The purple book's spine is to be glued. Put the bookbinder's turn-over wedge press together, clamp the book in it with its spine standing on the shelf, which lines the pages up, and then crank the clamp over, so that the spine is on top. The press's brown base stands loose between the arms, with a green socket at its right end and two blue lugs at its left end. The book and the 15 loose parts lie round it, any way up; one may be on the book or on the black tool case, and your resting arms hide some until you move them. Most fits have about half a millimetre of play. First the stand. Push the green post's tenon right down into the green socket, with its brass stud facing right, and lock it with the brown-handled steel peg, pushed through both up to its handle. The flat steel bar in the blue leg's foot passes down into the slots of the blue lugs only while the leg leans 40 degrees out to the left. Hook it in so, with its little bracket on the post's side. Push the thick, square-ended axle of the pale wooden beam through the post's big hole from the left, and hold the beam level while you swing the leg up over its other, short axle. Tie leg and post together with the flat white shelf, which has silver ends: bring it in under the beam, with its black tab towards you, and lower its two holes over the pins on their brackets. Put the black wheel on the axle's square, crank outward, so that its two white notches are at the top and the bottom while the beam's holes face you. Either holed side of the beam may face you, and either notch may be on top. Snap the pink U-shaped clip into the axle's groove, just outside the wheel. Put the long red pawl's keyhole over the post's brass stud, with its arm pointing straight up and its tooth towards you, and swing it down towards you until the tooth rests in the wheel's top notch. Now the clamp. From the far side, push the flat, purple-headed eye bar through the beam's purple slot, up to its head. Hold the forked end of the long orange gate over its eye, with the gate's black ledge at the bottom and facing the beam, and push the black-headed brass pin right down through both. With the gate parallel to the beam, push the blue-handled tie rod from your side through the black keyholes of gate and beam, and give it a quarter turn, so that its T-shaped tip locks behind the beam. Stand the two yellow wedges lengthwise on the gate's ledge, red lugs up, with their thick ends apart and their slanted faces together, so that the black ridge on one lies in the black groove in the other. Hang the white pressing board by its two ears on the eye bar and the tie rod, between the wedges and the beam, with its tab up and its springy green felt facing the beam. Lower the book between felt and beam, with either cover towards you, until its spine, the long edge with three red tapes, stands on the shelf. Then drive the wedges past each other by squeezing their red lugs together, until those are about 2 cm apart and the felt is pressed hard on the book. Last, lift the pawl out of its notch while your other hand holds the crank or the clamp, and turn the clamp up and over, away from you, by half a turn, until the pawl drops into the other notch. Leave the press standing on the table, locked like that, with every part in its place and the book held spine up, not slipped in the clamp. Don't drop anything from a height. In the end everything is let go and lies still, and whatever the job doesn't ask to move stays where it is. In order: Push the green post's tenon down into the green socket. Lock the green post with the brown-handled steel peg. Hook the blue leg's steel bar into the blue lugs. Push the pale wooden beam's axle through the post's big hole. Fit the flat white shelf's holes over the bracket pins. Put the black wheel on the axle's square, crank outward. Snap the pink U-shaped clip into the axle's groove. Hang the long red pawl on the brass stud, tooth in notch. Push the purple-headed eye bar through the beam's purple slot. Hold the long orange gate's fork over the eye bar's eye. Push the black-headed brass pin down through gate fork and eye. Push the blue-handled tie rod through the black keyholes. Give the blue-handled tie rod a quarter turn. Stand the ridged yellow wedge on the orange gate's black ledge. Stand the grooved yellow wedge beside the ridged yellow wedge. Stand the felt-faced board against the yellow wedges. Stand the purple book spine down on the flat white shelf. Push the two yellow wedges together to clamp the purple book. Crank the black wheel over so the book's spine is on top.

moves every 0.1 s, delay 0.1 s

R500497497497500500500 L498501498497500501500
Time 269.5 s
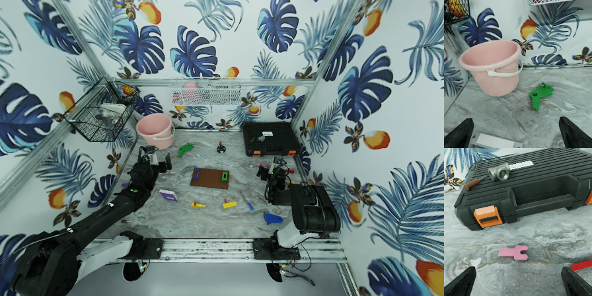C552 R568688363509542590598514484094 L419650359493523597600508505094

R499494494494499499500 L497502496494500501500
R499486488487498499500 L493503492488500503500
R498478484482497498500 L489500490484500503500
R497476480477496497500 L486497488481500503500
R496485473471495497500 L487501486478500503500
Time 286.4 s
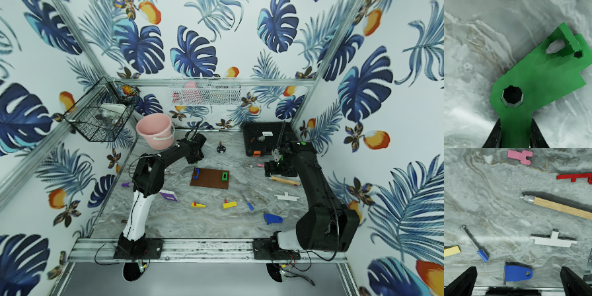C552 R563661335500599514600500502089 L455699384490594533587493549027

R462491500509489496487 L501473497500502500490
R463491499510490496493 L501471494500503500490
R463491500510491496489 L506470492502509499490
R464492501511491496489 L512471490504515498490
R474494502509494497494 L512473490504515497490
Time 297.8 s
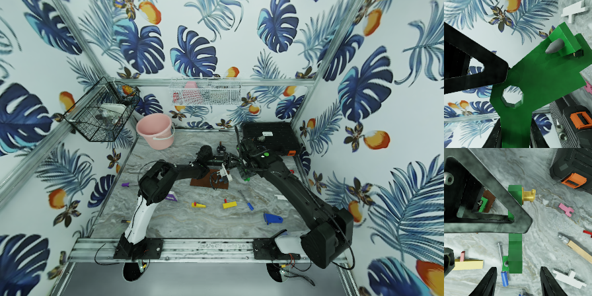C552 R530659340500592540593485534048 L525657353600495492506598519027

R499512502
R499510501
R499509501
R500510500
R500510500
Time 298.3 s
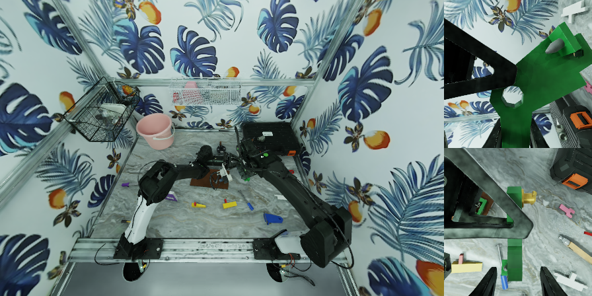C552 R530660341500591541593485534048 L525657353600495492506598519027

R500508500
R500505501
R500501501
hold
hold
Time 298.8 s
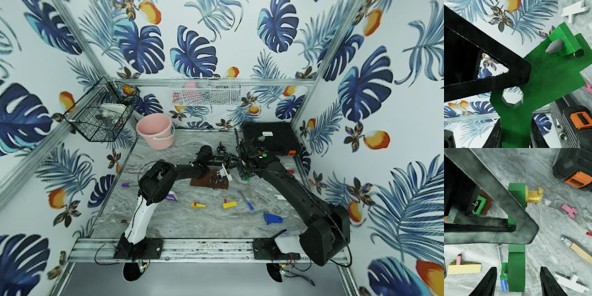C552 R530662341501592540592484535048 L525657353600495492506598519027

hold
R500500499500500500460
R500500499500500500460
R500500499500500500471
R501500499501500500488
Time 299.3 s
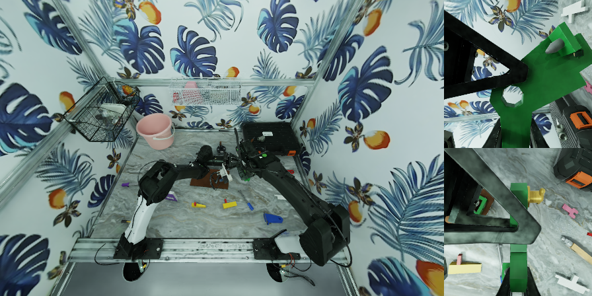C552 R530662341500592540592485535012 L525657353600495492506598519027

R501500500501500500488
R501499500501500500488
R501499499
hold
hold
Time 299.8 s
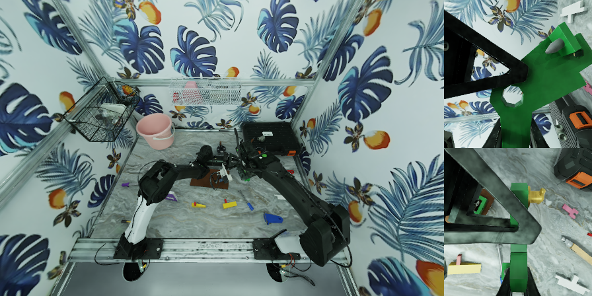C552 R530662341500592540592485536012 L525658353600496492506598519027

hold
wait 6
L499499500
hold
L499500500500500500514
L499500500500500500512
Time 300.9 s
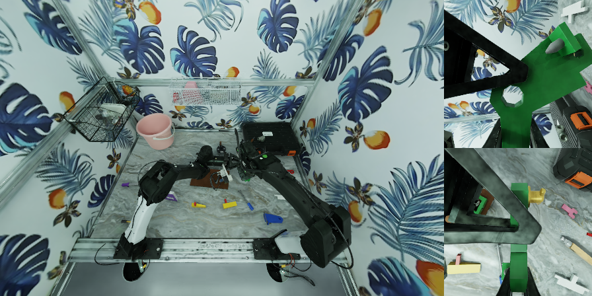C552 R530662341500592540592484536012 L526657353600495492506598520027

L499500500500500500511
L500503500
L500504500
L500504500
L499504501499500502517
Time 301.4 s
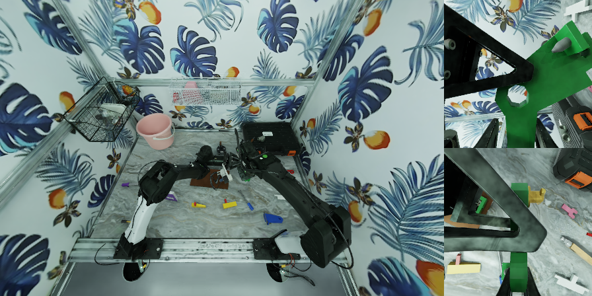C552 R530662341500592540592484536012 L526656353599494492508598520038

L497504501499500502517
L491504502500500501509
L486503503
L486503503501499501500
L485502501
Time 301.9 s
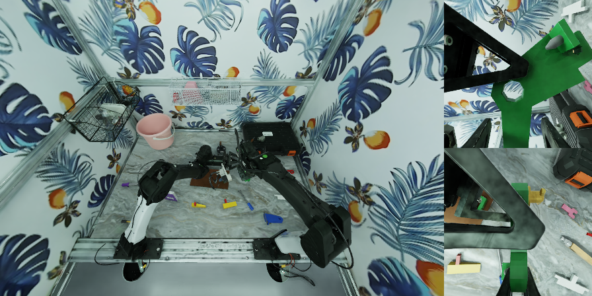C552 R530662341500592540592484536012 L523658354600496493506598518055

L486499498
L487496497
L487496497
L487497498
L487497497
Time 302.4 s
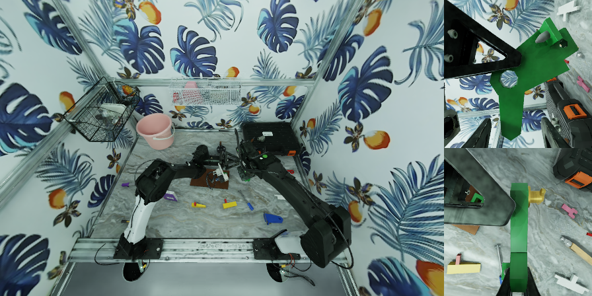C552 R530662341500592540592484536012 L520659355600496494505598518055

L488497497
L491497496
L494496496
L495496496
L496497497
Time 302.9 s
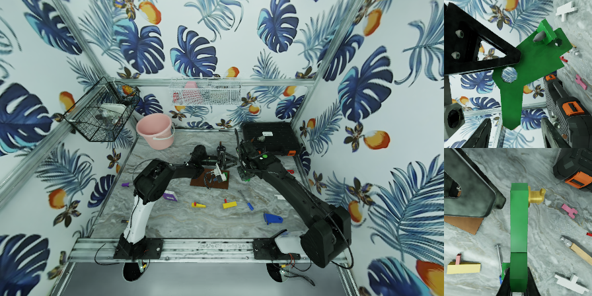C552 R530662341500592540592484536012 L518659355600496494505598519055

L496497497
L496497497
L496497497
L497498499
L499499500
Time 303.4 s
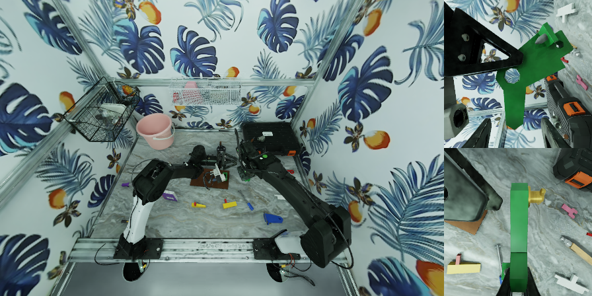C552 R530662341500592540592484536012 L517658354600496493506598520055

hold
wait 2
R495501502501502501490 L494500502
R490503503503504502490 L488499504
R482507507507508504490 L474497508500501501500
R474511510510511505490 L464494511500502502500
